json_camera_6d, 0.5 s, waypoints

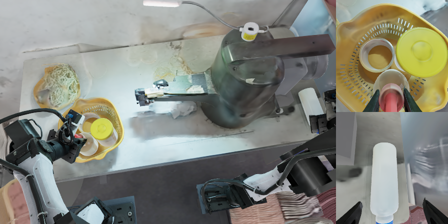R 551 9 854, 20 -36 91, 93 -22 -29, 86. L -286 87 786, 26 -16 95, 88 44 -17, 31. Camera 874, 1 -38 -92
{"right": {"position": [0.551, 0.009, 0.854], "rotation": [-0.305, -0.908, -0.287, 0.932, -0.222, -0.288], "gripper": 0.086}, "left": {"position": [-0.286, 0.087, 0.786], "rotation": [0.389, -0.886, -0.254, 0.883, 0.437, -0.172], "gripper": 0.031}}

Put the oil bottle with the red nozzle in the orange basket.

{"right": {"position": [0.551, 0.010, 0.854], "rotation": [-0.309, -0.906, -0.290, 0.930, -0.224, -0.291], "gripper": 0.086}, "left": {"position": [-0.283, 0.088, 0.789], "rotation": [0.393, -0.886, -0.246, 0.877, 0.442, -0.189], "gripper": 0.000}}
